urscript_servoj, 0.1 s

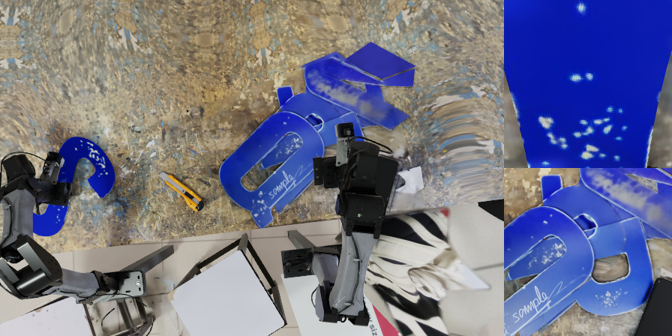R joints -13 77 99 -84 -5 -11, 278 -357 322, 48 -2 -88, -2 -100 1, 92. L joints 23 108 65 -47 2 37, 297 434 13, 1 -2 -100, -26 -97 1, 64. Camera 211 -149 1422, 6 0 -100, -12 -99 -1
servoj([-0.2262, 1.3384, 1.7314, -1.4612, -0.0795, -0.1915]) # right
rq_move(0) # right
servoj([0.3943, 1.8858, 1.1375, -0.8117, 0.0290, 0.6543]) # left
rq_move(78) # left

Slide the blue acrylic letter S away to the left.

servoj([0.4154, 1.8427, 1.1238, -0.8126, 0.0467, 0.6930]) # left
rq_move(21) # left
